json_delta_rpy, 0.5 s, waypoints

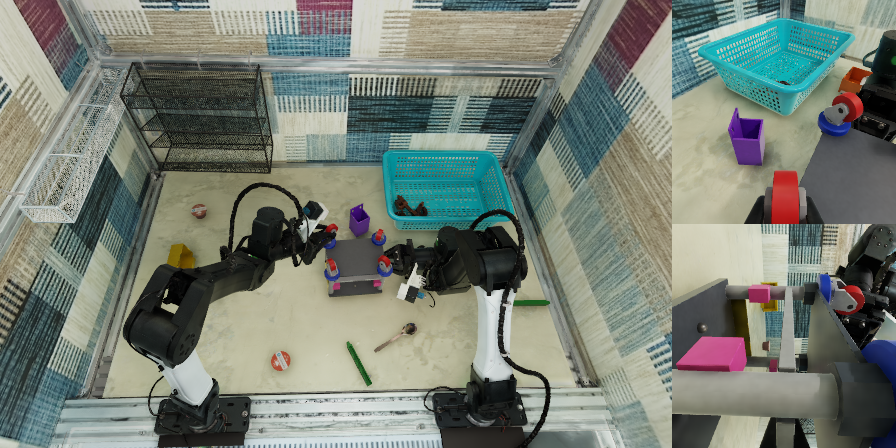R 343 -97 81, -4 100 0, 1 0 100, 6. L 379 27 159, 48 -82 -32, -85 -52 4, 19. Camera -168 33 982, 57 -3 -82, -2 -100 1

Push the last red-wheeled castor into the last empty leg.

{"right": {"rotation": {"roll": 0.0, "pitch": 0.1, "yaw": -0.1}, "grip": 0.00}, "left": {"position": {"x": -0.6, "y": -0.7, "z": 8.2}, "rotation": {"roll": -0.7, "pitch": -1.1, "yaw": -0.1}, "grip": 0.00}}
